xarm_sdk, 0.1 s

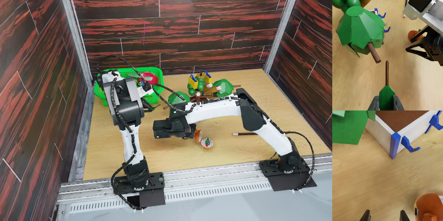R 202 85 87, 65 -28 -70, -40 -91 -1, 33. L 259 240 174, 8 -81 -58, -100 -10 0, 20. Camera -462 256 835, 72 -9 -68, -12 -99 0
right.set_servo_cartesian([201.7, 85.5, 86.5, -179.2, -45.3, -24.4])
right.set_gripper_position(301)
left.set_servo_cartesian([258.6, 240.3, 174.3, 179.8, -54.9, -84.4])
left.set_gripper_position(181)

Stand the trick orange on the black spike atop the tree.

right.set_servo_cartesian([201.7, 83.8, 88.8, -179.4, -44.8, -24.9])
left.set_servo_cartesian([258.9, 240.4, 174.4, 179.9, -54.8, -84.5])
left.set_gripper_position(78)
